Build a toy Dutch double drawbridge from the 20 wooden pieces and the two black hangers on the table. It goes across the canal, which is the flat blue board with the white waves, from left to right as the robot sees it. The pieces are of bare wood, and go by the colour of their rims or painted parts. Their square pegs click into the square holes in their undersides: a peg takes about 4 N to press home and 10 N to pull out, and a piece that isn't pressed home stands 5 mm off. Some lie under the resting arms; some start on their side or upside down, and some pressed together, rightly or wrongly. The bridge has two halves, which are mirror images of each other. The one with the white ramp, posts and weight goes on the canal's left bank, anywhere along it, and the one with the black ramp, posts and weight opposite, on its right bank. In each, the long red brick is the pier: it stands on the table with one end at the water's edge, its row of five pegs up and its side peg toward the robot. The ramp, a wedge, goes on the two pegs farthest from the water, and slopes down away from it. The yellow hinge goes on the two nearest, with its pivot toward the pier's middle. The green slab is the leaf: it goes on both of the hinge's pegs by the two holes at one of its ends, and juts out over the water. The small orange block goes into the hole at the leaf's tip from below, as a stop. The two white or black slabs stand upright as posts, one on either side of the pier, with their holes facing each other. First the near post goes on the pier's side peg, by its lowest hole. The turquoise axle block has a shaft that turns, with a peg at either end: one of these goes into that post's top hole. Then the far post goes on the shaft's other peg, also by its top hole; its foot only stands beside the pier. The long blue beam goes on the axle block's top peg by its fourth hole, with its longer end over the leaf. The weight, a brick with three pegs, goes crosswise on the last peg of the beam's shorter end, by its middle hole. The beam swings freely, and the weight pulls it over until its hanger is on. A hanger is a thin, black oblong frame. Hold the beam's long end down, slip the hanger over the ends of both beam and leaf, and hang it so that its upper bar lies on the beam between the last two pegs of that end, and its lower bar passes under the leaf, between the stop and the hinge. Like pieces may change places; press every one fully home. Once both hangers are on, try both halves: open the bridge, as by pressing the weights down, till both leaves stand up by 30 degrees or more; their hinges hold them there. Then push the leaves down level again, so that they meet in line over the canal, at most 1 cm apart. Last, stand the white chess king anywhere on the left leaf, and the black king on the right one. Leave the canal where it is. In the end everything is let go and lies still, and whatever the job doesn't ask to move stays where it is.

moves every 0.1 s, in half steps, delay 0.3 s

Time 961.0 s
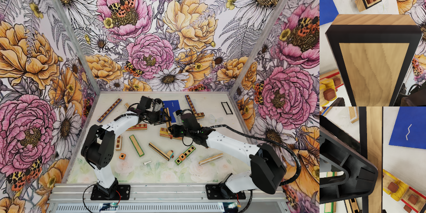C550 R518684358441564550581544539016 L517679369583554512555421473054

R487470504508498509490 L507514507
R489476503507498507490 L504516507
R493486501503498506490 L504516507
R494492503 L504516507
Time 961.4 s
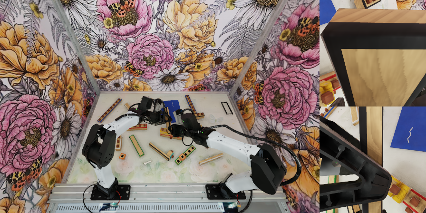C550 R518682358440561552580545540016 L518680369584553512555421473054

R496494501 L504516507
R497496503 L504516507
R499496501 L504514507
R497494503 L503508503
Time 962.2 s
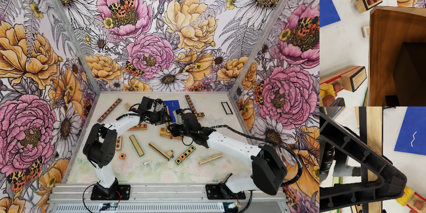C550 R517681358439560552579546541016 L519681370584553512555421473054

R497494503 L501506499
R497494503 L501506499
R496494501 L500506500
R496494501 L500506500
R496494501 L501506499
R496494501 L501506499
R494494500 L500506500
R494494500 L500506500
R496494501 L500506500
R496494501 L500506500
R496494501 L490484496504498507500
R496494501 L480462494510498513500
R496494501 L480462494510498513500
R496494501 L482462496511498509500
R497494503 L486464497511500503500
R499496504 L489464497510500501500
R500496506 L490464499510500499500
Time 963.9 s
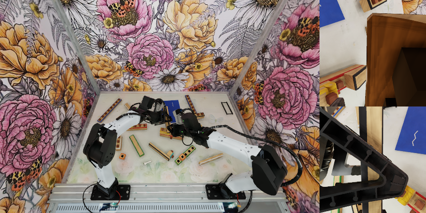C550 R517681358438559551578547541016 L518681370581558513559424474055

R500496506 L492464497510500499500
R501496507 L492464497510500499500
R501496507 L492464497510500499500
R501496507 L492464497510500499500
R500496506 L490464499510500499500
R501496504 L492466497510500499500
R503500503 L496474499507500499500
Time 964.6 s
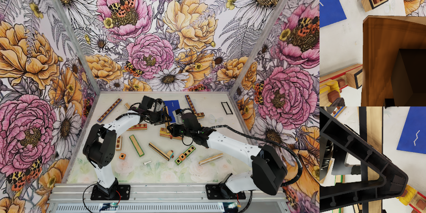C550 R516681358437559550578547542016 L517681370580558513560424474055

R504500504 L497482500
R504500504 L497488500
R503500503 L499486501
L499486501
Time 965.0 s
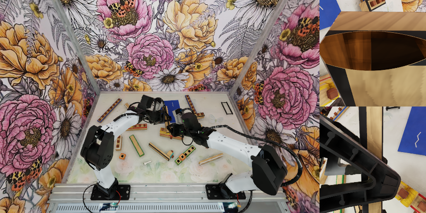C550 R516680358437558551577547542016 L516678369580558515560425472055

R503500503 L499484501
R504500504 L499484501
R504500504 L499484501
R504502504 L499484501
R503502503 L499484501
R503502503 L500484500
R503502503 L501484501
R504500504 L501484501
R504502504 L500486503
R503500503 L500488503
L500488503
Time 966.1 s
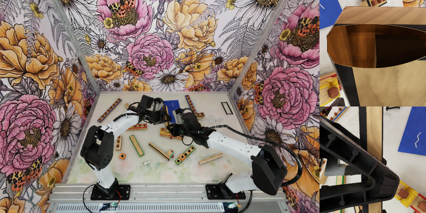C550 R516680358437558551577547542016 L516678369580558515560425472055

L497480503507498499500
L493474504508496500500
L493474504508496500500
L496482504506496500500
L497492503
L500498503
L499496501
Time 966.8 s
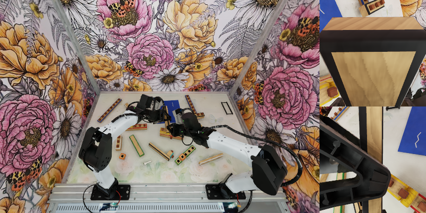C550 R516680358437558551577547542016 L515675369579558518561426470055

R503504500 L499496501
R501504499 L499496501
R501504499
R501504499
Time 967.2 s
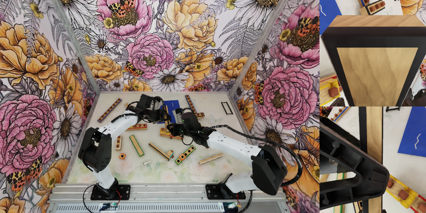C550 R516680358437558552578547542016 L515675370579558519561427470055

R501504499
R501504499 L501496499
R501504499
R501504499
R501504499
R501504499
R500504497
R500504497
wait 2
L501500501500500500460
L501500501500500500460
L500500503500500500464
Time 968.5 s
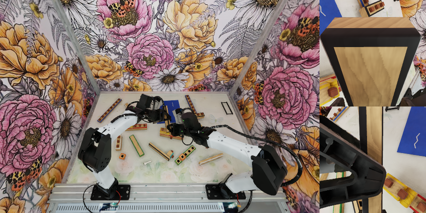C550 R516680358437558551578547542016 L515674370579558519561427470055

L501500501500500500470
L501500501500500500470
L501500501500502500470
hold
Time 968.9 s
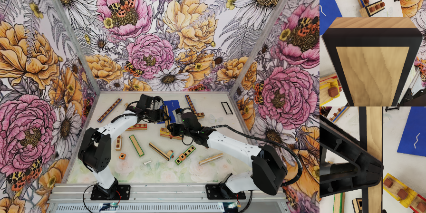C550 R516680358437558551578547542016 L515675370579558519561427471031

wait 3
R500502500500502500526
R501502499500502500526
R503502500500502500520
R501502499
L501504499
L501506499
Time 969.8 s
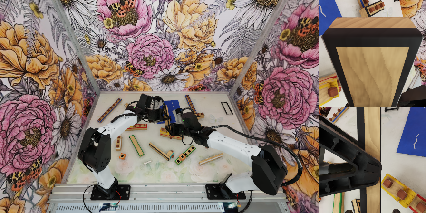C550 R516680358437558552578546542040 L515674370579558520561427470031

R518484484 L501506499
R535464470 L501506499
R557448452 L501504499
R569446439 L501504499
R555480453493498496500 L501504499
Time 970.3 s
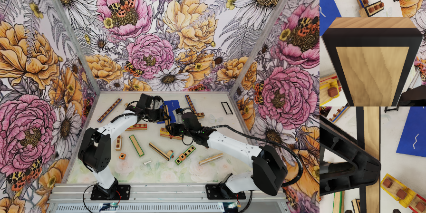C550 R517677357437558552578547542040 L515674370579558520561427470031

R533514470489496491500 L501504499
R513540484486496489500 L501504499
R507542490487496490500 L500504500
R504532493490498493500 L500504500
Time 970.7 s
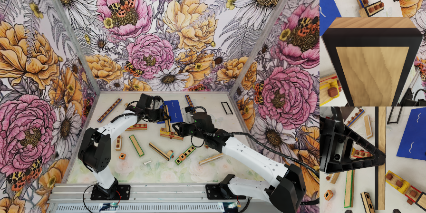C550 R525665351436553556577547544040 L515674370579558520561427470031

R503528494493498496500 L501504499
R504526496493498496500 L501504499
R503526497493498496500 L501504499
R503524497493498496500 L501504499
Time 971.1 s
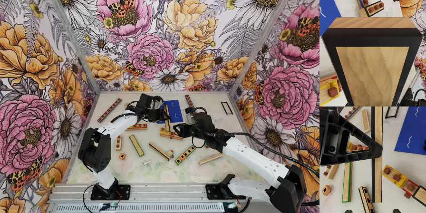C550 R526667350437555554577547543040 L515674370579558520561427470031

R503524497493498496500 L501504499
R503524497493498496500 L501504499
R501524496493498496500 L501504499
R501522496493498496500 L500504500
R503522497494498497500 L500504500
R503520497494498497500 L500504500
R501518499 L501504499
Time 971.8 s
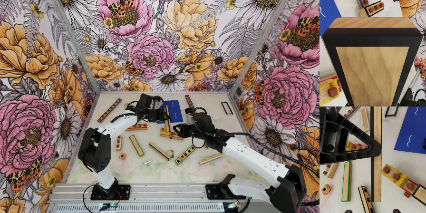C550 R526668350437556554578547543040 L515674370579558519561427470031

R501516499 L501504499
R501516499 L501504499
R501516499 L500504500
R501516499 L500504500
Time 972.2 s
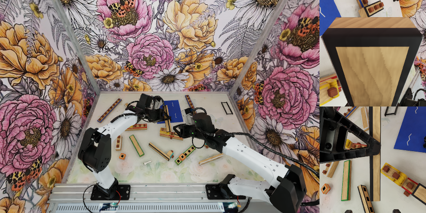C550 R526668350437557553577547543040 L515674370579558519561427470031

R501516499 L500504500
R501514499 L500504500
R501512499 L500504500
R501508499 L501504499
R501506499 L501504499
R501504499
hold
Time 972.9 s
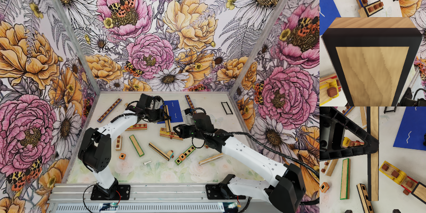C550 R526670350437558552578547542040 L515674370579558519561427470031

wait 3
R508520506503490492500 L467508501
R516536513506480483500 L434512504500500503490
R531568520510462473510 L388520495
R542588520514444466510 L357518487
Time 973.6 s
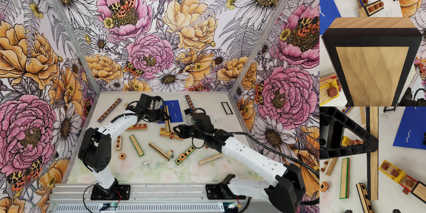C550 R527670350437558551578546543040 L515674370579558519561427469031

R555602513520426469513 L353504466
R559602506526412475508 L367490452504508496490
R561592493535404487505 L421484452506512494490
R558578485544402502500 L468486456503512494490
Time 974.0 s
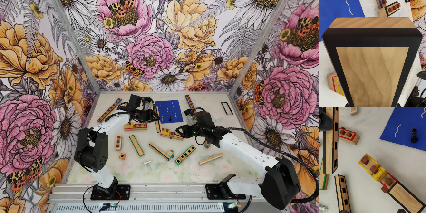C550 R536684356439567543575532557054 L494680372577560521564427474031

R551558478552410516500 L502490465501512496490
R541540476558418527500 L509490469499510496490
R504526482552436527500 L507488473500506497490
R475516489545450526500 L504488476
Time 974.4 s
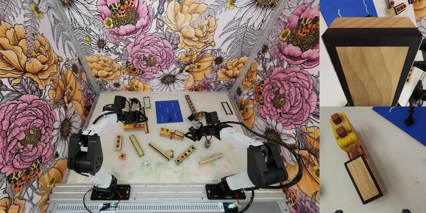C550 R550701358431567527550518585058 L483679370578559522562427471031

R463502491531466520500 L503488477
R469490494520478517500 L504488479
R476486493510486513500 L504488479
R480490489503490508500 L504488479
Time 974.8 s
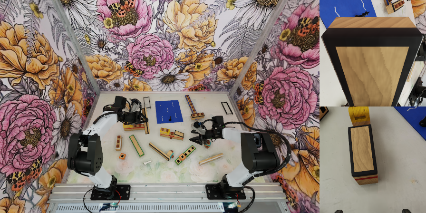C550 R553707358420556521527503596058 L483679369579558521562427470031

R483496486497492508500 L504488479
R484498484496494507500 L504488479
R486498483493494507500 L503488483
R486498483493494507500 L500492489
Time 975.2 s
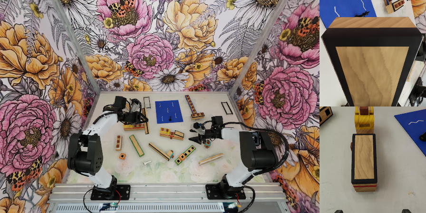C550 R552706359418553522524497597058 L483679369579558520562427470031

R486498483493494507500 L500498494
R486498483493494507500 L499502496
R486498483493494507500 L500502497
R486498483493496507500
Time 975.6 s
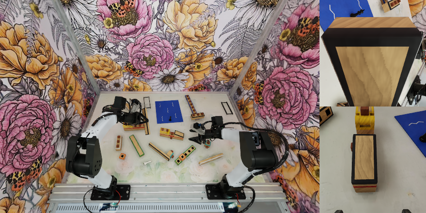C550 R552706359418552522524496597058 L484677367579557520561427469031

R486498483491496506500
R486498483491496506500
R486496486491496506500
R486496486491496506500
R486496486493496507500
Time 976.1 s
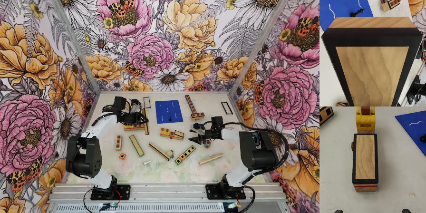C550 R552706359418552522524496597058 L484677367579557520561427469031

R486496486493496507500
R486496486491496506500
R484496484491496506500
R486496483490496507500
R486496483490496507500
R487496484490496507500
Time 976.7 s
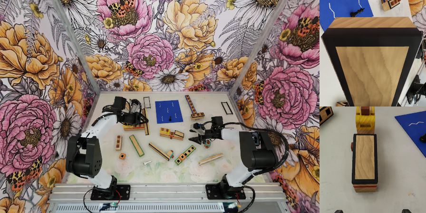C550 R552706359418552523524495597058 L484677367579558520561427469031

R487496484491496506500
R487496484491496506500
R469506489491494506500
R456514493493494507500
R453518493490494507500
R459520496490498507500
R466516500491500506500
R467516501493500504500
R472516500492500503500
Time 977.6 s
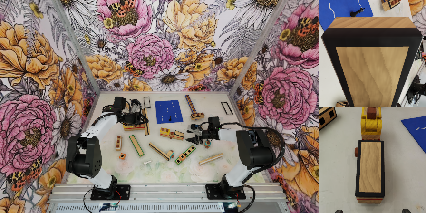C550 R547708358416551520520496598058 L484677367579558520561427469031

R479514499492502500500
R482514499492502500500
R480514497492502500500
R479518496492502500500
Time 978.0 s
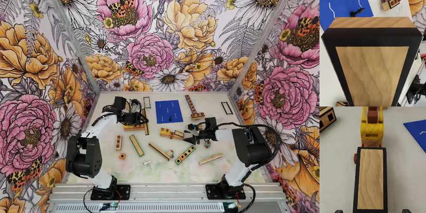C550 R543709359415549519520496598058 L484677367579558520561427469031

R477518494492502500500
R483514494492502500500
R489512494492502500500
R493510496492502500500
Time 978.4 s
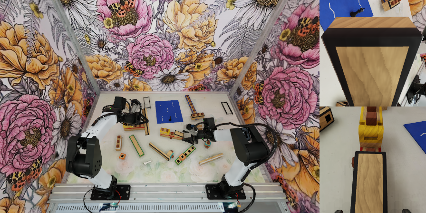C550 R541710360415549520520496598058 L484677367579558519561427469031

R493510493490500499500
R493510493490500499500
R493510493490500499500
R493510493490500499500
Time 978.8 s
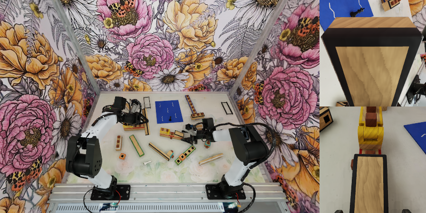C550 R540711360415549520521496598058 L484677367579558519561427469031

R493510493490500499500
R493510493490500499500
R493508493490500499500
R494506494492500500500
R497502497
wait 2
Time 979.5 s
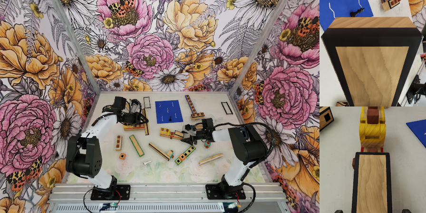C550 R540712359415550519520498598058 L484677367579558519561427469031

R497500500497500500460
R497500500497500500460
R497500500497500500462
R497500500497500500470
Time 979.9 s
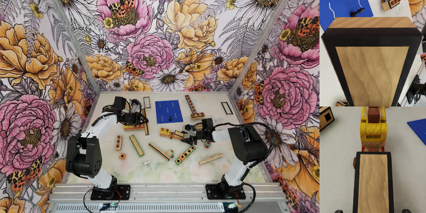C550 R540712359415550519520498598039 L484677367579558519561427469031

R497500500497500500470
R497500500497500500470
hold
hold
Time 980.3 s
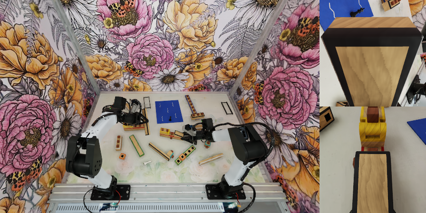C550 R540712359415550519521499598032 L484677367579558519561427469031

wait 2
R497476500 L517504506510504510490
R497454503501498501490 L532506513521508518490
R500416514499512504490 L559504526544512533490
R504378527497524506490 L575498544565512543490
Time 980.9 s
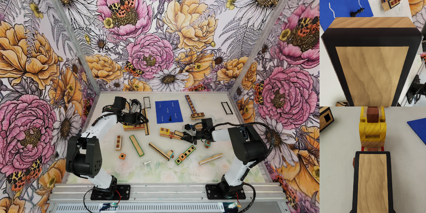C550 R540712360415550518521500598032 L484677366580558519560427469031

R513352550491548511490 L589478558583506544490
R520346568484566516490 L596456568596502543490
R525368565479572521490 L596430571600494533490
R527386558476572524490 L593408571600488524490
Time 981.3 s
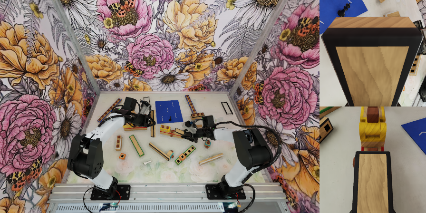C550 R540700362418552524531505595032 L499680364573565520564444448031

R517408537483558523490 L582396571592482513490
R504414521493546518490 L572388570582480506490
R500430514503528514490 L555404578565478500490
R501444513508516509490 L545426585550478496490
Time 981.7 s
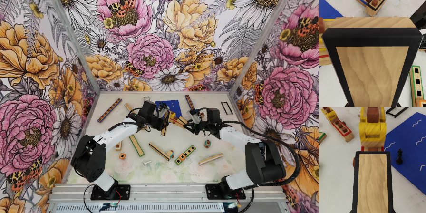C550 R544687369426551543560522577032 L518676365566565539565478427031

R506456517513510507490 L527454578534480497490
R504458516516506504490 L511472562523482497490
R501454516520504506490 L500472548518486499490
R501452516521502504490 L500464542518488496490
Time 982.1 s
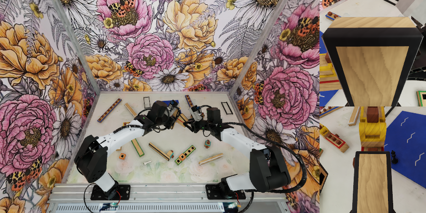C550 R543684368429553547567529568032 L527668370564555553566494425031

R500452514521500504490 L501462541517488494490
R500452514521500504490 L503462540517488494490
R500452514521500504490 L503462540517488494490
R500450514523500506490 L503464540517488494490
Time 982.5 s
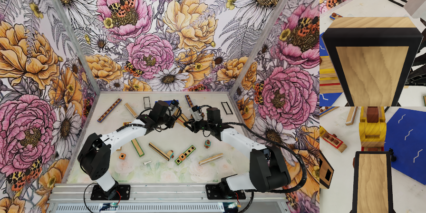C550 R544684369430553548568530567032 L527669370563556554567496426031

R499450516523500506490 L501464541517488494490
R499450516523500506490 L501464541517488494490
R499450516524500504490 L503464540517488494490
R499450516524498504490 L503464540517488494490
